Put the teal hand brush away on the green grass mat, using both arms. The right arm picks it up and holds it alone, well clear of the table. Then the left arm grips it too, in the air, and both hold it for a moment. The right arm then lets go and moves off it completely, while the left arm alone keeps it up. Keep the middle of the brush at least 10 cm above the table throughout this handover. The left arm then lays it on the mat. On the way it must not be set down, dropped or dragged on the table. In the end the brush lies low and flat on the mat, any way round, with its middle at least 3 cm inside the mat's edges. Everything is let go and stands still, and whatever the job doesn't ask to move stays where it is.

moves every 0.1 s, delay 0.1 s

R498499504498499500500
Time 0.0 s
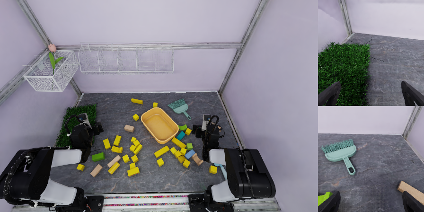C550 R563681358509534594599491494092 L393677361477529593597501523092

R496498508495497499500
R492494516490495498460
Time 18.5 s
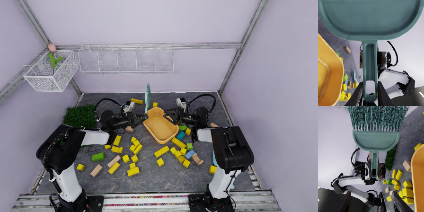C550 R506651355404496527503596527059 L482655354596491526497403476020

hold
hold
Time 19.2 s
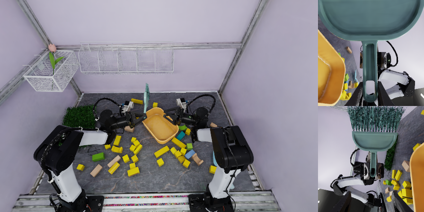C550 R506651355404496527503596526059 L476654355595496531503403477020

L456516500497492520490
L450523499495491524490
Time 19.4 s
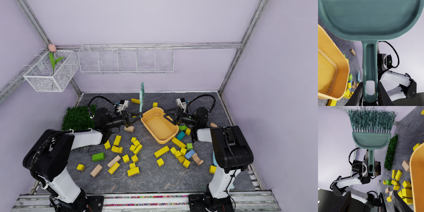C550 R506651355404496527503596526059 L471653356594501535510403476020

L445529497492490527490
L442534494490490529490
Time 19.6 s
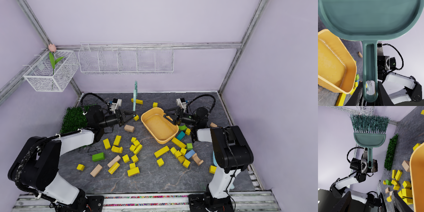C550 R506651355404496527503596526059 L461654356590511542522405478020

L437533493489490532490
L431529492489489533490
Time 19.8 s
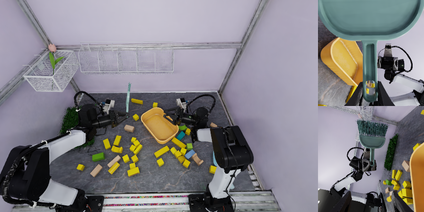C550 R506651355404496527503596526059 L448657356582528549540409485020

L424526489489490536490
L420526484488490537490
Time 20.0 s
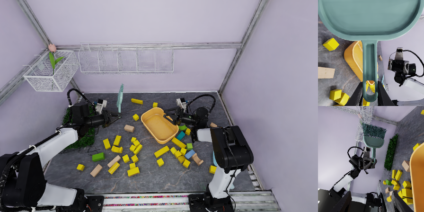C550 R506651355404496527503596526059 L438658357575538554551415490020

L418528481486492537490
L418530479484493537490
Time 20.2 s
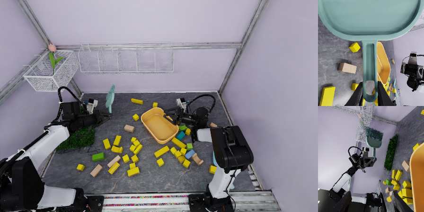C550 R506651355404496527503596526059 L420660356559556558569427500020

L418534478483494536490
L419538479482495535490
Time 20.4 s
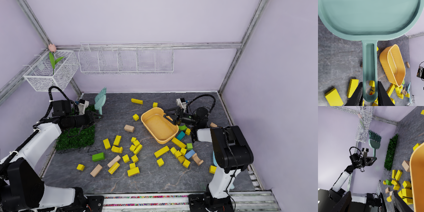C550 R506651355404496527503596526059 L407662354545568559580441507020

L422549481479496533490
L423556482478496531490
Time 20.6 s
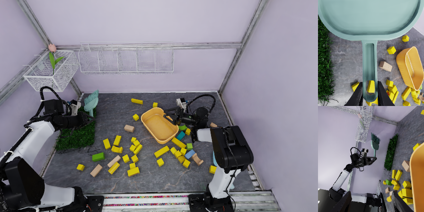C550 R506651355404496527503596526059 L394668352530578555588455516020

L432558484479497528490
L439556486480498526490
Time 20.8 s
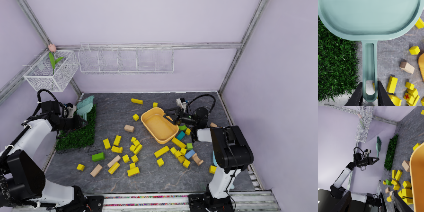C550 R506651355404496527503596526059 L385674350520585549591465521020

L454550490483500522490
L464546493486500518490
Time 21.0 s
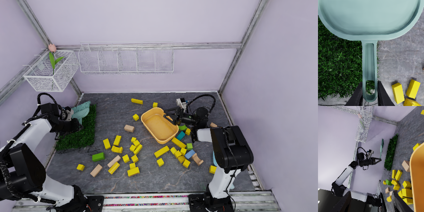C550 R506651355404496527503596526059 L378681348510590542594478525020

L475539495488501514490
L481536495490500511490
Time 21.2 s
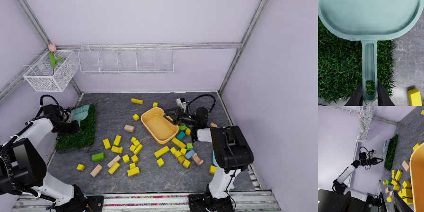C550 R506651355404496527503596526059 L373687348501593538596488526020

L487531495491500508490
L491528495492501506490
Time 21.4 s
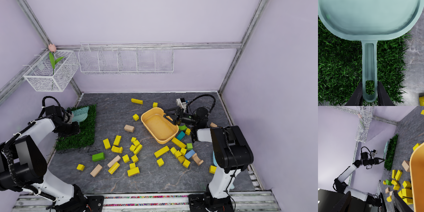C550 R506651355404496527503596526059 L371689348498593536596492527020

L495524496492501504490
L497522496493501503490
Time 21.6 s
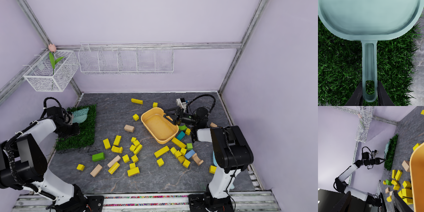C550 R506651355404496527503596526059 L369691348495594535596495527020

L500519495493501502490
L501517494494501501490
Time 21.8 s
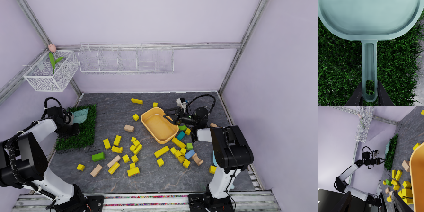C550 R506651355404496527503596526059 L368692348494594535596496527020

L502515494494501500490
L503515494494501499490
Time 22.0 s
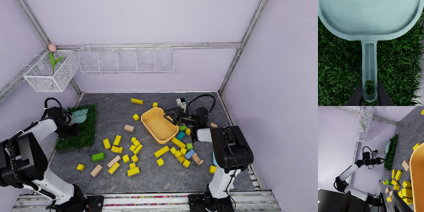C550 R506651355404496527503596526059 L368692348493593535596497527020

L504515494494501499490
L504515494494501499490
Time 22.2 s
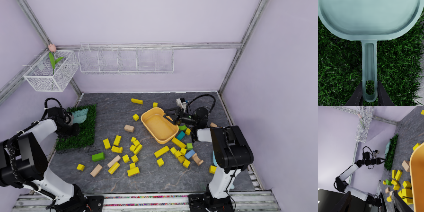C550 R506651355404496527503596526059 L368692348493594534596497528020

L504513494494501499490
L503508495496501499490
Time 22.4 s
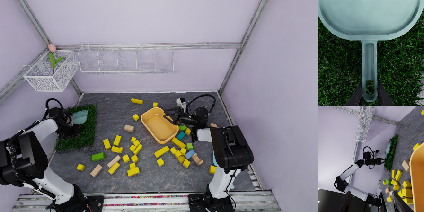C550 R506651355404496527503596526059 L368695348493595532596498527020

L502503496497501499490
L502501497
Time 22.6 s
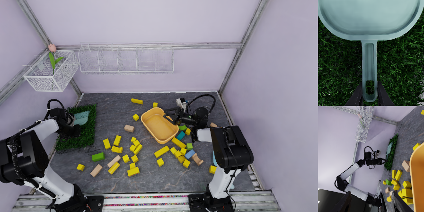C550 R506651355404496527503596526059 L369695347494595530596498527020

L501500498
hold
